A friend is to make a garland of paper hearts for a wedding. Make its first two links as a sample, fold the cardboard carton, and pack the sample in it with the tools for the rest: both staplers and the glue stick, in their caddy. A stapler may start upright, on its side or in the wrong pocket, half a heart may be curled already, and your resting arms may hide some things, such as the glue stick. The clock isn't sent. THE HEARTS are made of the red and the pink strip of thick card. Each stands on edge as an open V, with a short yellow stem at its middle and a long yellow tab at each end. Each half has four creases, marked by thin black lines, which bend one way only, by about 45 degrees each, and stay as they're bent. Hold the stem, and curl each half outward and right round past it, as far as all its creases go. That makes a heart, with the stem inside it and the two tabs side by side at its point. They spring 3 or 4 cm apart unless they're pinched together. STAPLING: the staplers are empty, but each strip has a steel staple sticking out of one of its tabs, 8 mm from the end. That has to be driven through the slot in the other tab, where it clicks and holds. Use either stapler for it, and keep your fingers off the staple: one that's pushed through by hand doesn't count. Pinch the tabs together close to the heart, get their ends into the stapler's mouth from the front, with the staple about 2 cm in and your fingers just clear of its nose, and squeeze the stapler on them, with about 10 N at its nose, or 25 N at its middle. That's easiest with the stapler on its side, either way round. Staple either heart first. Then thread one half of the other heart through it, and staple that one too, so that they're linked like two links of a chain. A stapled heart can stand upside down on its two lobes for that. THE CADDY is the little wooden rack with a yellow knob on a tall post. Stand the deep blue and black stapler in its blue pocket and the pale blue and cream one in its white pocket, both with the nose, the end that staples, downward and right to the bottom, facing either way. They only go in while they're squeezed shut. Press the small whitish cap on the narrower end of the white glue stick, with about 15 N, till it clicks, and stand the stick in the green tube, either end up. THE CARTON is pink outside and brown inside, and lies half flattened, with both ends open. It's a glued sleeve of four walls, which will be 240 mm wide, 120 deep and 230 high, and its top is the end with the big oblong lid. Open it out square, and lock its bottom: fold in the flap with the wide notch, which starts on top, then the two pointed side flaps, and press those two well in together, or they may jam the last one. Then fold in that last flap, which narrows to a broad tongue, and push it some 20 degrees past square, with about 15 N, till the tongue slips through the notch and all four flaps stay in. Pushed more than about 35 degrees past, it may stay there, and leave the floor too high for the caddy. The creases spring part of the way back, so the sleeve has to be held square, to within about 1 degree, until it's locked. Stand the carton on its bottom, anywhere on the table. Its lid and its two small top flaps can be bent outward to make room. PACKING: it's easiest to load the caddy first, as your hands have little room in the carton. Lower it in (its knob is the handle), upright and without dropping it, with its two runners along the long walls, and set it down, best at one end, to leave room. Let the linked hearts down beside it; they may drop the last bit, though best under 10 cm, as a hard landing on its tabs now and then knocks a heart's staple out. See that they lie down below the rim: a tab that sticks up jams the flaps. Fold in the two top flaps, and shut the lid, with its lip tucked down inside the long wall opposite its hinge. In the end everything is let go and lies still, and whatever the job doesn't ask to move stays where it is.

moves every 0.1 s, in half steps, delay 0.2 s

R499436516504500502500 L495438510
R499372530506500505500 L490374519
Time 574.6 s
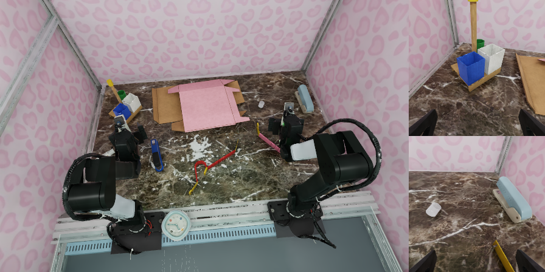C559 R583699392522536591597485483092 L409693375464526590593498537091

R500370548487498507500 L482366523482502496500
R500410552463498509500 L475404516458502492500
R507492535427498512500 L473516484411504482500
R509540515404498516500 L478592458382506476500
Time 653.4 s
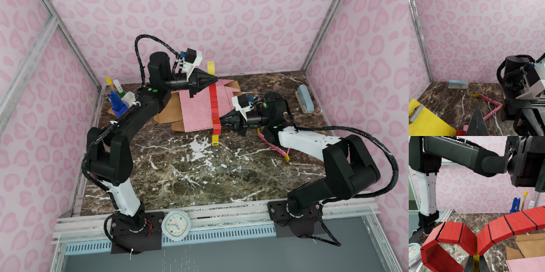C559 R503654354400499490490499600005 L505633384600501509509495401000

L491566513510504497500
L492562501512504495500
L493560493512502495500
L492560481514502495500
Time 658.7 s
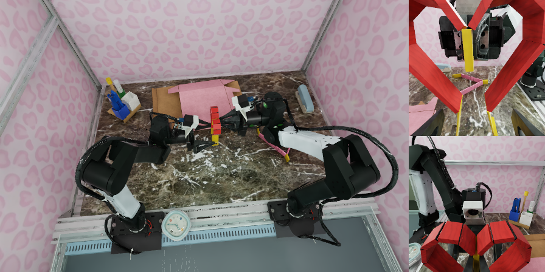C559 R503654354401499490490499599005 L503671353600499507507501400075

L515484513
L511488509500498498500
L505490506
L502496504498498500500
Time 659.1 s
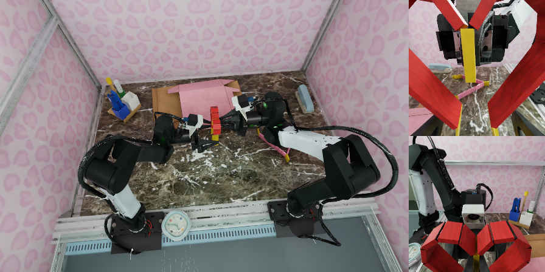C559 R503654354401499490490499599005 L506671354600499508508500400075

L500500500
L498504498496500500500
L498502496496500500460
L498500498498500500460
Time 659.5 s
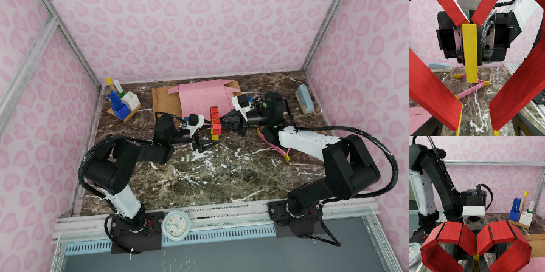C559 R503654354401499490490499599005 L506672354600500509509499400075

L498498498498500498460
L498496498498500498464
L500496498500500498474
L500492498500502498495
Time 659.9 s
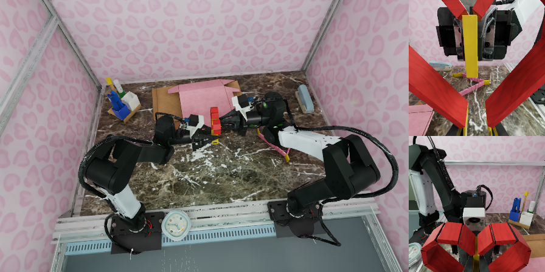C559 R503654354401499490490499599005 L506673354600500509509498400016

L500490498
L500490496
L500490498
L500490498
L500490498
L500490498
L500490498
L500490498
L500490498
L500490498
L500492498
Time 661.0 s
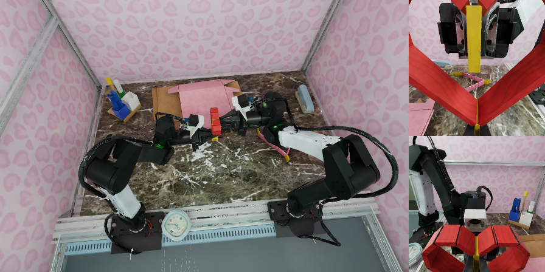C559 R503654354401499490490499599005 L506673354599500510510497401003

L500492498
L500492498
L500492500
L500492500
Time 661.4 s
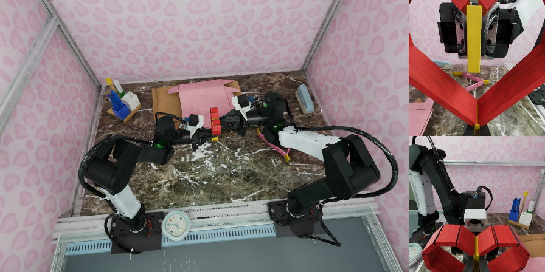C559 R503654354400499490490499600005 L506673354600500510510496401003

L500492500
R500500498500500500518 L500492500
R500500498500500500518 L500492500506502499498
R500500498500500500513 L500492500
L500494504
L499496506
L499496508504494500498
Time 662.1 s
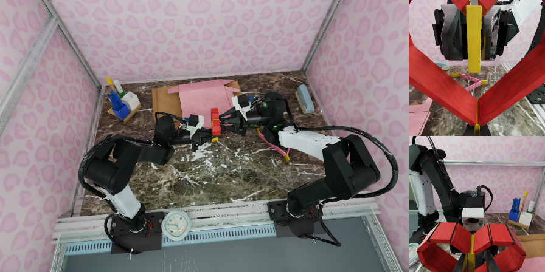C559 R503654354400499490490499600022 L506672353600500507507496400003

L499496510502494500498
L499496510502494500498
R546490498504502500500 L499496508502494500498
R593480498508502503500 L499496508502494500498
R624490509506510501500 L470484501506494499498
R623508513500512498500 L440470495510494497498
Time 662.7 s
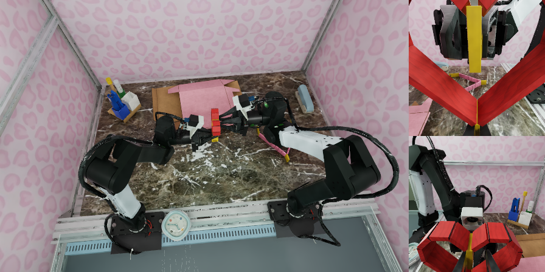C559 R506653355400499492492499600022 L506672353600500507507497400003

R611532522491518493506 L424476491498492498498
R604548531485524493506 L425490485484490501498
R602552553481534492508 L445512483457486506498
R600556571479542492505 L455528484435482508498
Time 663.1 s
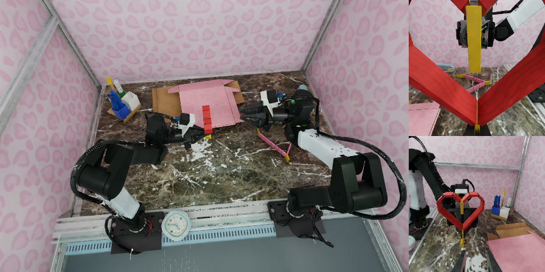C559 R527652361400499506506495600025 L498668354599498511511500401003

R600558575477546490507 L463534491419474511498
R602558579477550488505 L464542499407466512498
R604554579479552486507 L465542507398460515498
R606554577479554484505 L465542513396456515498
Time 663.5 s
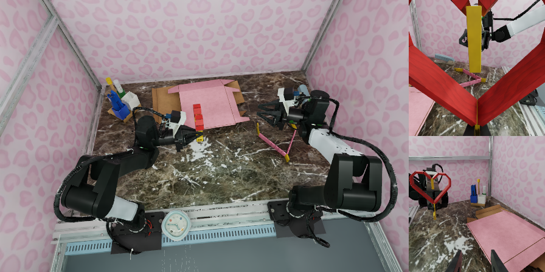C559 R544659372405505530531504595034 L491666351599503517517479404003

R608554580477554482507 L463548515396450519498
R610554580477554482500 L461550513396448521498
R612552580478554480506 L457560506396446523498
R614554578476554480500 L454564500397444525498
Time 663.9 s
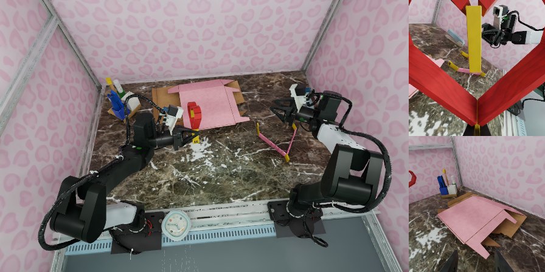C559 R562666384418516555557510581043 L487668352594519530535443426003

R616552578476554478506 L452580496395442531498
R618552580476552476505 L450590494395440535498
R620552579474552476500 L451586490400438540498
R622552577472552476500 L449584484402436542498
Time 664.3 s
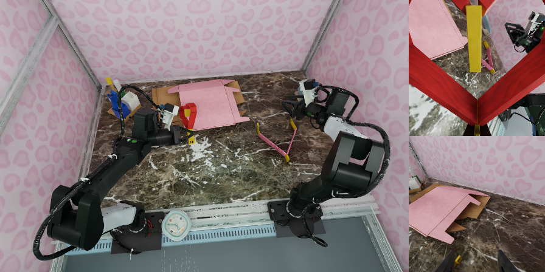C559 R579674397439531573578512561050 L482673355582543538555423469003

R624552575470552475500 L444576477410436546498
R624552573470552475500 L440568475415434549498
R624554571468550477500 L436568472421432555498
R627556569466550477500 L434568468423430560498
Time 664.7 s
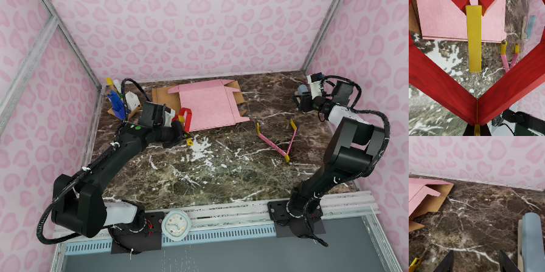C559 R596682409463548580592507538052 L478681356562571533569430518003

R608546553469542481500 L429566464428430566498
R587538538473536486500 L423564461434430571498
R550542506476524494500 L425554457446440566498
R523546488480514500500 L430542456457450560498
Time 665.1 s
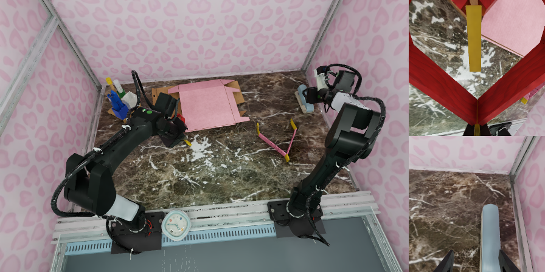C559 R613689421487563577599500517052 L473688356535591521570459558003

R508538483486508503500 L434538448466468547498
R505526488492504503500 L441536443471480538498
R503522492496504504500 L450528448476488528498
R503520494495502506500 L458524452478492524498
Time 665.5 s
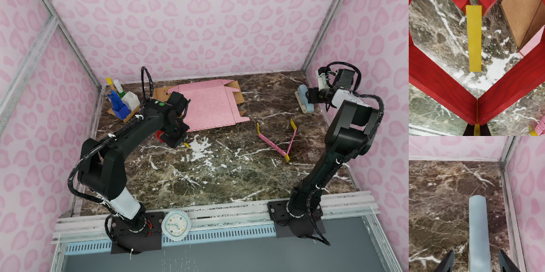C559 R617693421494569572599498510052 L469693355513599511562483577003

R501520494495502506500 L464524455480496520498
R500516496 L466524457482496521498
R502516496 L467522459482498519498
R502516496 L467522459482498519498
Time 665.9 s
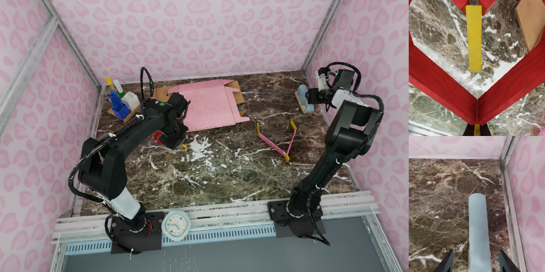C559 R617693420494570572599498510052 L467694354510599509560487579003

R502516498 L467520459482498519498
R502516498 L467520459482498519498
R502514498 L467520459482498519498
R502516498 L467520459482498519498
R502514498 L467520459482498519498
R502514498 L471518463485498517498
R502516498 L478514472487500513498
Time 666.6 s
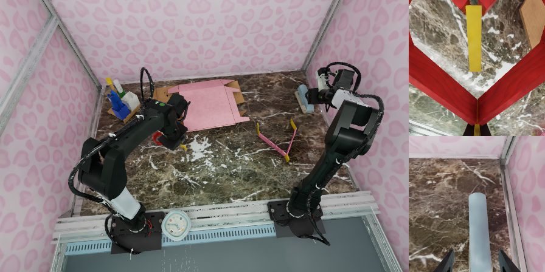C559 R617693420494570571599498510052 L466694353508599507560489580003

R502514498 L487508483491500507498
R502514498 L491504487494500505498
R502514498 L493502489496500504498
R502514498 L493502489496500504498
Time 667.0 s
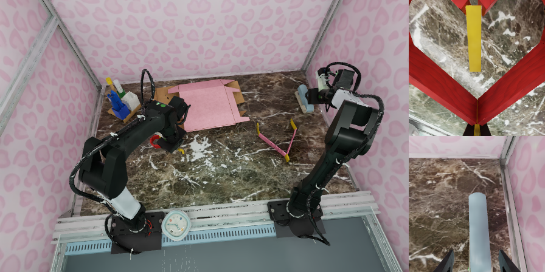C559 R617693420494570571599498510052 L464696350504600503560495580003

R502516498 L495502490
R502514498 L495502490
R500510498 L495502490
R500506498 L495502490
R500504500 L495502490
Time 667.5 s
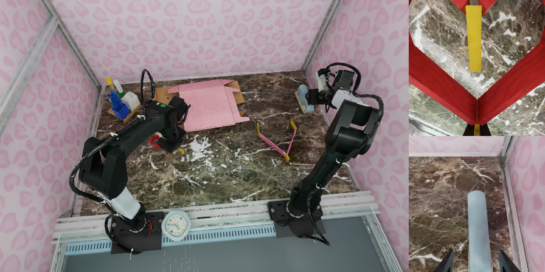C559 R617695420494570571600499509052 L464696350503600503560496580003

R498504500 L495502492
R498504500 L497502494
R498504500 L498502496
R498504500 L498502496
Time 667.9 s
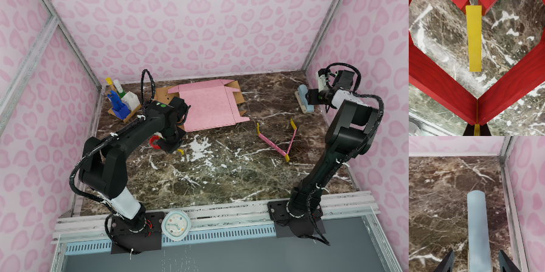C559 R617695420494570571600499509052 L463696349503600502560497580003

R498504500
R498504500
R498504500
hold
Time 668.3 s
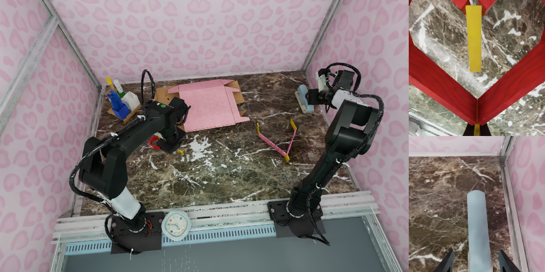C559 R617695420494570571600499509052 L463696349502600501560498580003

hold
hold
hold
R506502525506500497500
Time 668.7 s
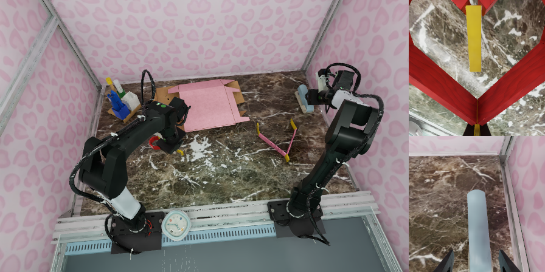C559 R617695420494571571600500509052 L463696349502600501560498580003

R512502551512500495500
R511516559512502495500
R509516563512502495500
R507508555513502493500
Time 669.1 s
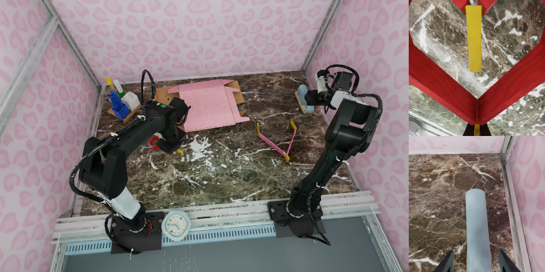C559 R618699422493571570600501509052 L463696348502600501560498580003

R505500553513502493500
R502492546513500491500
R501490534511500493500
R500490526509500493500
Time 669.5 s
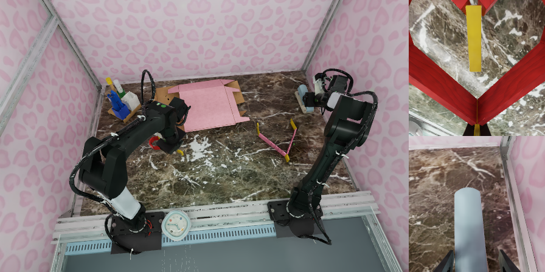C559 R619707426493570571600502508052 L463696348502600501560498580003

R498490522507500493500
R496494518505500494500
R495500514
R495504512502500496500
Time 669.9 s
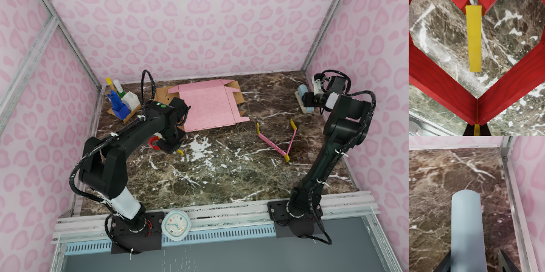C559 R619708428494569572600501508052 L463696348502600501560498580003

R495500512
R493502507
R492502505500500496500
R492500505500500496460
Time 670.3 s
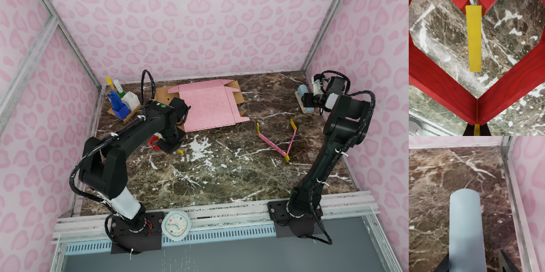C559 R620709428494569572600501508052 L463696348502600501560498580003

R491498507500500496460
R493498507500500496467
R495498506500502496467
R494498505500500496467
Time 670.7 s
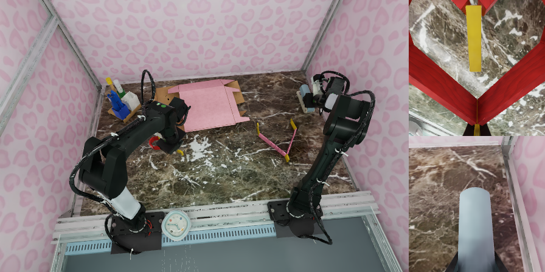C559 R619709428493569572600501508034 L463696348502600501560498580003

R494498505
R495498508
R493498507
R495498506
R495498506
R495498506
R493498507
R493498507
R495498506
R495498506
R495498506
R495498506
R495498506
R495498506
R496498504
R498498504
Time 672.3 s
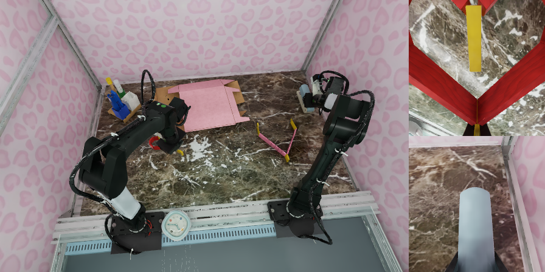C559 R619709428494570572600501508034 L463696348502600501560498580003

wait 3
R498454502506500497490
R496410502510500495490
R494368501515500493490
R492328503521500492490
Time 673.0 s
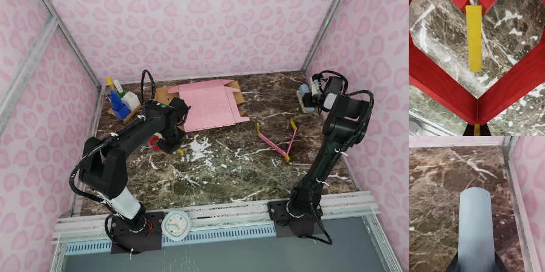C559 R618709428495570571600500507034 L463696348502600501560498580003

R501336512525500492490
R489354493521498492490
R473388466510496495490
R464416453504496496490
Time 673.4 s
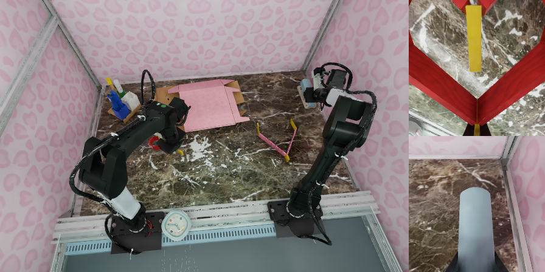C559 R617697428496569573600498508034 L463696348502600501560498580003

R450426446502492496490
R445432443503490492490
R445436443503488490490
R441440441505488488490
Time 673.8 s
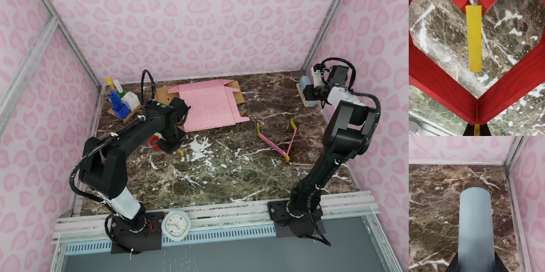C559 R610690421494570571599498511034 L463696348502600501560498580003

R441446443505486486490
R439454439505486484490
R458458456507488487490
R458462454507488487490
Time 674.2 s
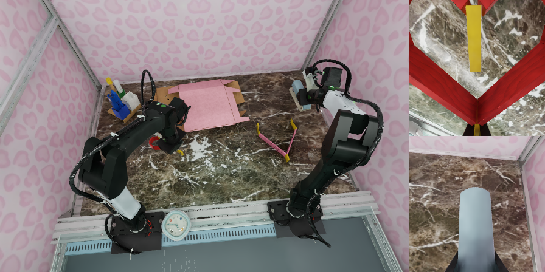C559 R599687412491572569598495517034 L463696348502600501560498580003

R458464452507490487490
R445468441505488486490
R454466454507490489490
R458466456509490487490
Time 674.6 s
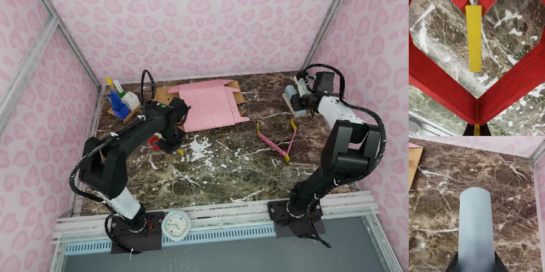C559 R591686404490574566597491524034 L463696348502600501560498580003

R458470452509490487490
R447474441507488485490
R458470454509490487490
R460470456509490487490
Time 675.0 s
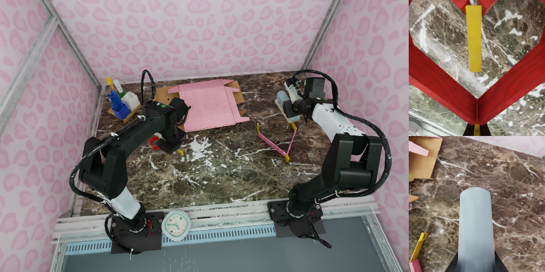C559 R581686396489576564594487531034 L463696348502600501560498580003

R460476454509492487490
R449480443509490487490
R462478455509492489490
R466476455511496491490
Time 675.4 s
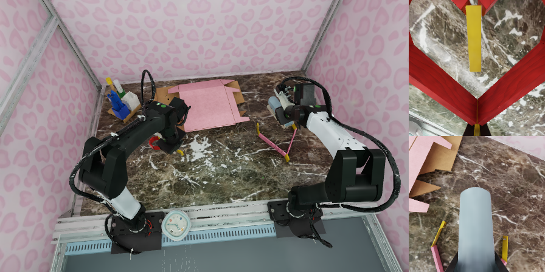C559 R571686388489576564590481539034 L463696348502600501560498580003

R464478455511496491490
R451482444511494491490
R464480457511496493490
R467480459512500495490
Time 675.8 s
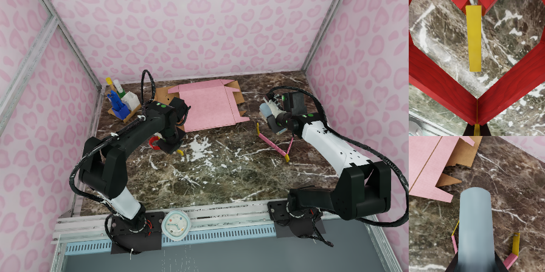C559 R562685379487576564585475546034 L463696348502600501560498580003

R466482457513500493490
R454484448515498493490
R465482459512500495490
R473482464514502497490
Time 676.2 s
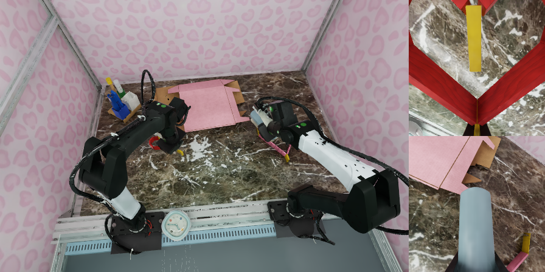C559 R552685370485575564580471552034 L463696348502600501560498580003

R471482461514502495490
R460484450516500495490
R469482461514502497490
R477488470514506497490
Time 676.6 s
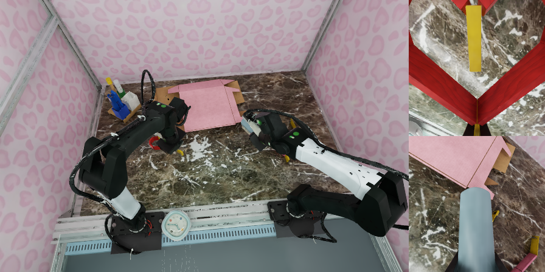C559 R543686362483574565574466558034 L463696348502600501560498580003

R478492472514506495490
R471498467515502493490
R465504463513500491490
R465494467516502495490
